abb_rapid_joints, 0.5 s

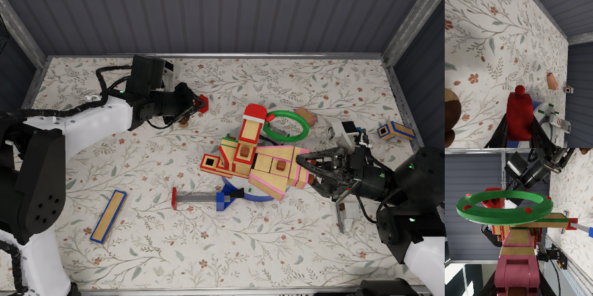R joints 0 55 22 32 -74 89, 229 -145 246, 29 96 0, -1 0 -100, 31. L joints -20 118 80 -6 28 -44, 474 47 98, 44 -66 -61, 1 -67 74, 22. Camera 3 4 709, 49 -2 -87, -1 -100 2
T_ROB_R: MoveAbsJ [-0.1,55.2,21.7,32.2,-73.5,89.5], vmax, fine, tool0;
T_ROB_R: g_MoveTo 31.3;
T_ROB_L: MoveAbsJ [-19.8,117.6,80.0,-6.3,28.4,-44.4], vmax, fine, tool0;
T_ROB_L: g_MoveTo 22.0;

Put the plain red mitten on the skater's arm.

T_ROB_R: g_MoveTo 0.0;
T_ROB_L: MoveAbsJ [-14.0,104.5,58.8,23.7,50.7,-64.5], vmax, fine, tool0;
T_ROB_L: g_MoveTo 0.0;
